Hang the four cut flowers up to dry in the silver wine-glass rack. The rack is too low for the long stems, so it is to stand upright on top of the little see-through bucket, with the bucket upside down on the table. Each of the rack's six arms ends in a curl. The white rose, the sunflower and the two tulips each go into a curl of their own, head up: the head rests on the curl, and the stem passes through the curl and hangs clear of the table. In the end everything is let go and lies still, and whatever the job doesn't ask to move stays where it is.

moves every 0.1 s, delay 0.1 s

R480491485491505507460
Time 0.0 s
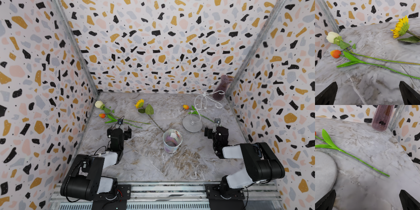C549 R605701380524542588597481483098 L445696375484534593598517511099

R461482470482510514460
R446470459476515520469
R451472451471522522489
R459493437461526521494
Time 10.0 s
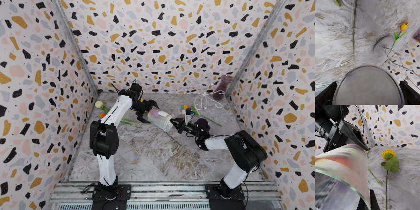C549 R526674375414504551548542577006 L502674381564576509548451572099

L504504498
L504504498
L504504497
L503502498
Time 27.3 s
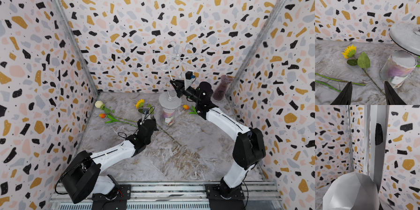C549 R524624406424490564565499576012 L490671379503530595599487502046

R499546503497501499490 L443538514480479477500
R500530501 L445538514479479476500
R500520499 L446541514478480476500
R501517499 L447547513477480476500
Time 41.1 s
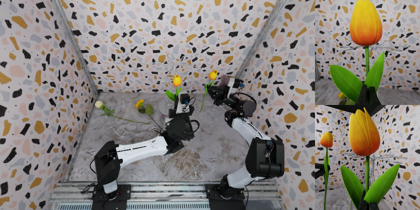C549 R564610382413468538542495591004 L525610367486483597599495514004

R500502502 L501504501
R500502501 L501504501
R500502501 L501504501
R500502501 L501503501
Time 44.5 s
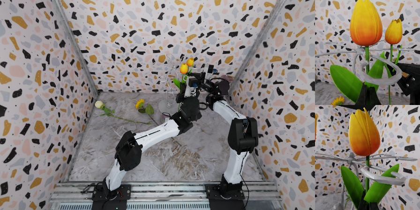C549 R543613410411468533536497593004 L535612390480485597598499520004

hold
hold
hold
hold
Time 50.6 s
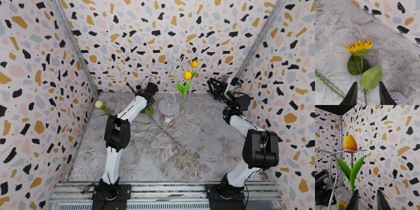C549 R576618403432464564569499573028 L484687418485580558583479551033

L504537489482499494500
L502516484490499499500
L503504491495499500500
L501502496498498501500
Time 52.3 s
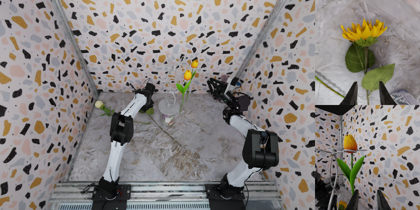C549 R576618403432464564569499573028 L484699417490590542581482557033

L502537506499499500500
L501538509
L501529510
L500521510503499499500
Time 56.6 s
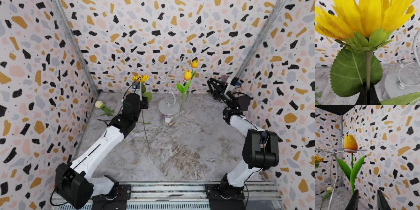C549 R576618403432464564568499573028 L485630389515514598599495486004

L530422476536515507500
L524431478530513505500
L519440478526511503500
L511452481520509501500
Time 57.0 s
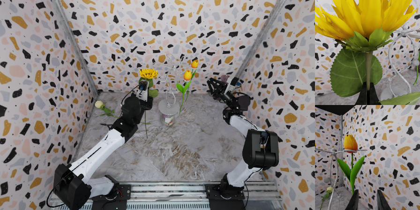C549 R576618403432464564568499573028 L494615385527490596596510474004

L507461483515507500500
L504468485511506499500
L503472486509505498500
L502473486509505497500
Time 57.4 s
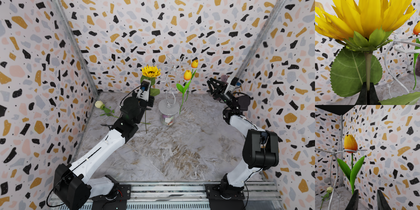C549 R576618403432464564568499573028 L495612384530485594595514472004

L502473486509504497500
L501475488508504497500
L501482491505503498500
L501491496
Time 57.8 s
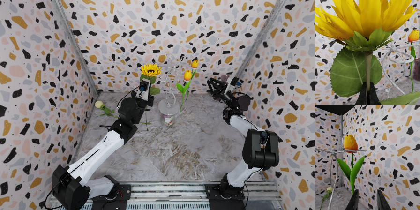C549 R576618403432464564568499573028 L495606381533478592594514470004

L501498500
hold
hold
hold
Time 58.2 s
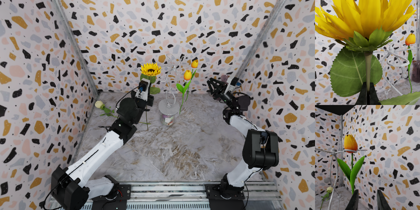C549 R576618403432464564568499573028 L496605381534477591594514469004

L507504510
L514509518
L521512525
L524514528
L521507527
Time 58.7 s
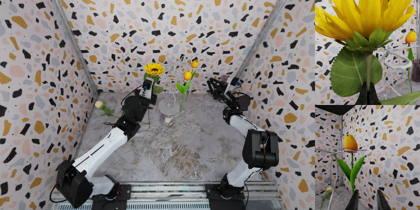C549 R576618403432464564568499573028 L501609386535479591593514467004

L518498525503498498500
L516493519503498497500
L517492514503498497500
L515495505502498498500
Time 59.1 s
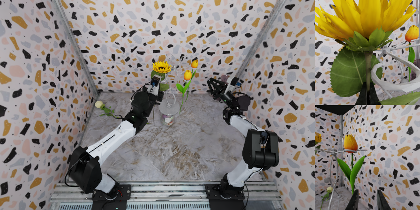C549 R576618403432464564568499573028 L508610393536479591593515466004

L514497500501497498500
L507499494500497499500
L502500491500497499500
L497500495500496499500
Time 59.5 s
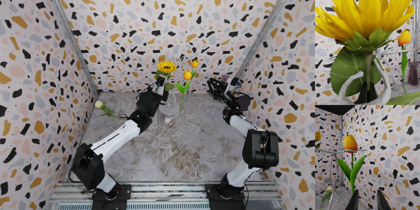C549 R576618403432464564568499573028 L514609392537478590593514465004

L495501497500496499500
L494501498500497499500
L494501498
L495501498
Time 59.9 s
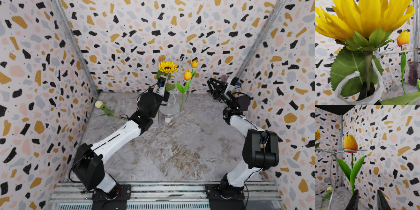C549 R576618403432464564568499573028 L514609391536477591593514467004

L494501498
L495501498
L497502499
L499502500
L500502501
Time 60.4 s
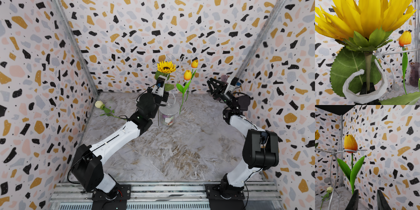C549 R576618403432464564568499573028 L513609391534477591594513468004

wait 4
L500501497
L499501494
L498500491
L496497489
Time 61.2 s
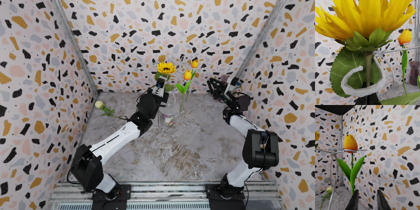C549 R576618403432464564568499573028 L513610390534478591594513468004

L495496488
L495498488
L494501492502500500500
L493502496504500499500
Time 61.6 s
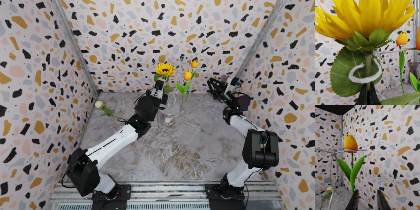C549 R576618403432464564568499573028 L512609386534476591594513468004

L494504501506500498500
L495504504508500496500
L497503505508500496500
L500505507508500496500
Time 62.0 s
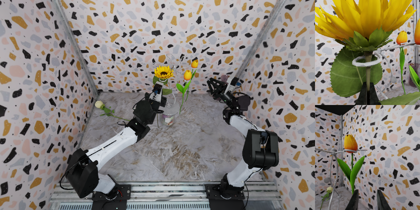C549 R576618403432464564568499573028 L510611385533471590594511469004

L503505507506501498500
L503505506503501499500
L502503505
L501502504
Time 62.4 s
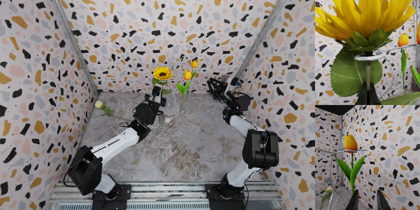C549 R576618403432464564568499573028 L510611386532466589595510470004

L502504505
L502506505
L503506505
L503506504
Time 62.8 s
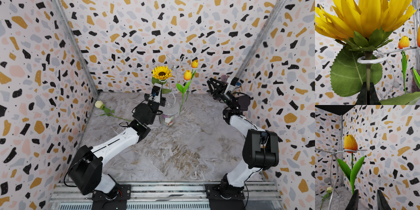C549 R576618403432464564568499573028 L510611386532465588595510470004

L503504502
hold
hold
hold
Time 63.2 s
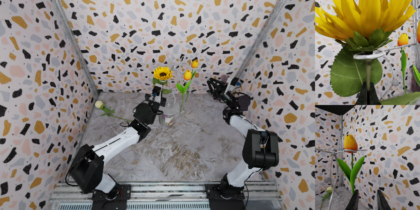C549 R576618403432464564568499573028 L510612387533466588594511469004

L500500500500500500518
L500500500500500500518
L500499500500500500512
hold
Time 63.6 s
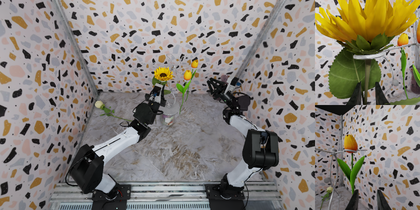C549 R576618403432464564568499573028 L510612387533466588594511469021

hold
hold
L494502483
L489504466
L479509456498498499518
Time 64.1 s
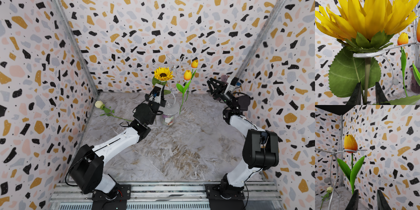C549 R576618403432464564568499573028 L510614386533467588594511469021

L471505454497496497518
L455518477490489494510
L443539499481483493500
L440557518473480492500
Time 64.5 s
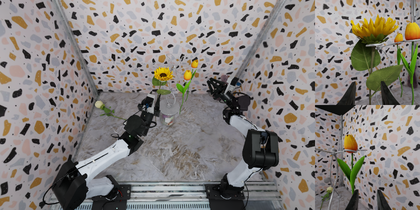C549 R576618403432464564568499573028 L499616373528469591596506472039

L438567528469479491500
L440568530468479490500
L442567527468480489500
L444566526469481488500
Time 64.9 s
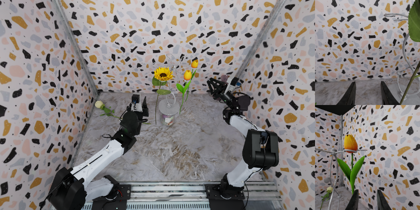C549 R576618403432464564568499573028 L481632382508492599599494492039

L445562526470481487500
L445559525471480487500
L447557524471481487500
L448556523472482487500
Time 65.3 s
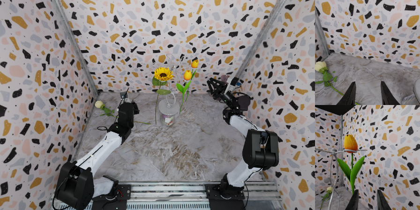C549 R576618403432464564568499573028 L462652392486523596597485517039

L449556522472482487500
L449557520472482487500
L450557520471482487500
L450557518471481488500
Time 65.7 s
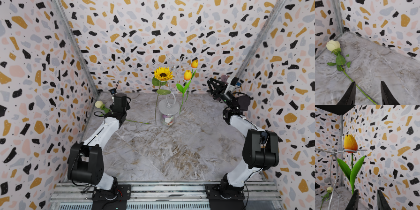C549 R576618403432464564568499573028 L443669402472551582589482541039

L450556517471481488500
L451557514471481488500
L451557512470481488500
L451558510469481489500
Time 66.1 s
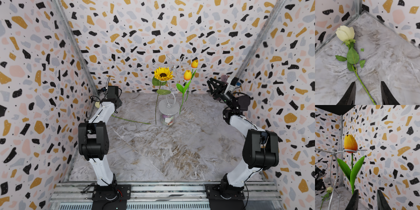C549 R576618403432464564568499573028 L425686413466573559577486563039

L451558507468481489500
L470543495475487492500
L489527481481492495500
L503512471486497497500
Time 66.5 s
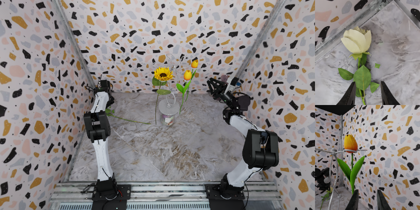C549 R576618403432464564568499573028 L408701422465587535563494577039

L509500482492499499500
L507497490495499500500
L505496492496499500500
L504495495
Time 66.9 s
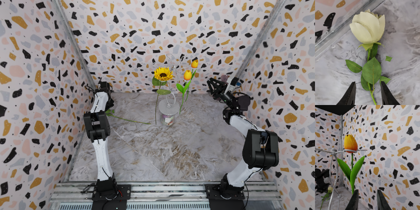C549 R576618403432464564568499573028 L409703417467590528562499579039

L501498497
L499501497
L497501499
L497500500
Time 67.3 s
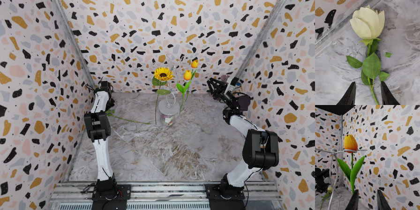C549 R576618403432464564568499573028 L411703416468591526562500579039

L497500501
L498500501
L498501501
hold
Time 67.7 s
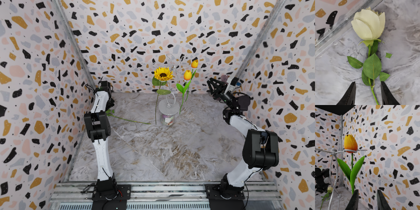C549 R576618403432464564568499573028 L410702416467591526561500579039

L499502500
L499502500
L499502500
L500502500
L499513500500501500500
L498524500500502500500
L496534501
L495533504
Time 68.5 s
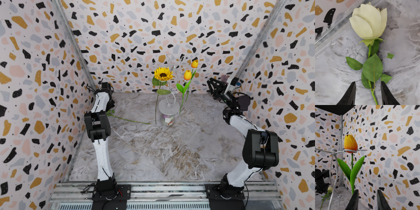C549 R576618403432464564568499573028 L410708415467591524562502579039

L495528508503501500500
L494530507
L495527503
L496522503
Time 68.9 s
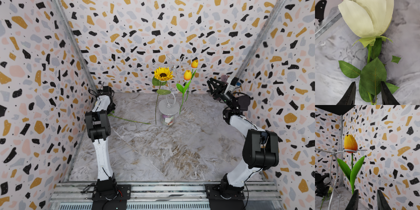C549 R576618403432464564568499573028 L409714417466590526562500579039

L498514502
L499509501
L500508499
L500509497
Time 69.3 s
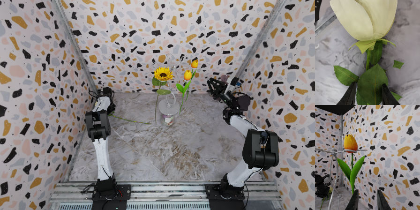C549 R576618403432464564568499573028 L409717418466590528562499579039

L500508497
L501507497
L501507496497501499500
L502507495497501499500
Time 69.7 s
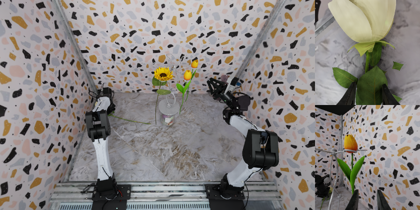C549 R576618403432464564568499573028 L408717418466589529562499578039

L502508495497501499466
L502508495498500499466
L501508494497500499483
L501508492496500499500
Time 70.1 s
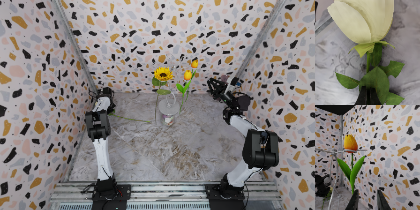C549 R576618403432464564568499573028 L409717419466589530563497578005

L501508492496500499500
L501508491496500499500
L501508491496500499506
L500507492496500499500
L500500493496500499500
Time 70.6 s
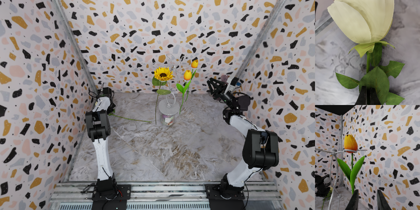C549 R576618403432464564568499573028 L409717420466589531563497578004

L501492493496500499500
L506473495499503500500
L511454499502505500500
L522435503511513500500
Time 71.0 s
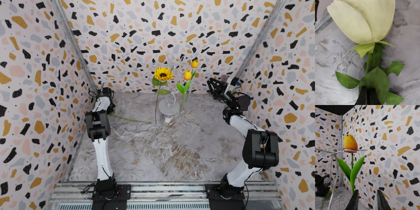C549 R576618403432464564568499573028 L409717418467590529564499577004

L531415507519519501500
L539403514529524501500
L542394529538527502500
L543396536542529502500
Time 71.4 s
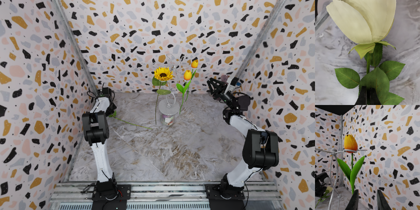C549 R576618403432464564568499573028 L416707411475590535575495566004

L543402536542529502500
L545403535542529503500
L547400534543529503500
L549393533544530502500
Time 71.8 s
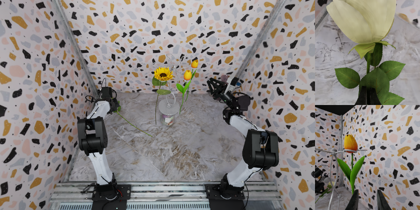C549 R576618403432464564568499573028 L430692415491577563590479538004

L550388531545530502500
L551384528545531502500
L553383524545531502500
L556383520545531502500
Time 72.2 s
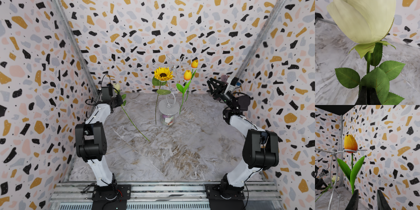C549 R576618403432464564568499573028 L440678419509560579595472511004

L558382516545531502500
L558382511544531502500
L559380507545532501500
L558375505546532501500
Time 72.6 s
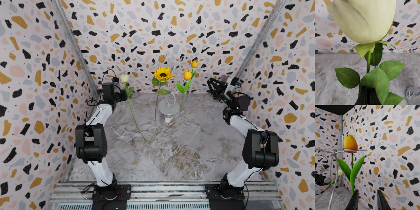C549 R576618403432464564568499573028 L455664424532539586593472478004

L559372503548532501500
L560377500547532501500
L560388496544532501500
L560395492542531501500
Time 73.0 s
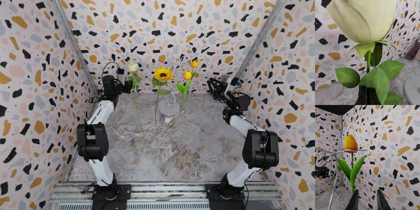C549 R576618403432464564568499573028 L471639428560510580580484442004

L559397488542531500500
L554401484540528500500
L548407480538526500500
L538419477532520500500
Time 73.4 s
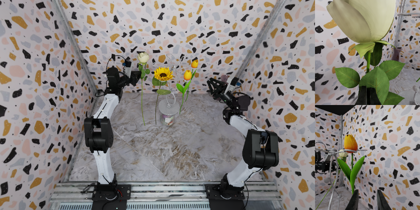C549 R576618403432464564568499573028 L486624431578491561562502421004

L530428476528517499500
L521441476521511499500
L514449477518508499500
L510455478515505499500
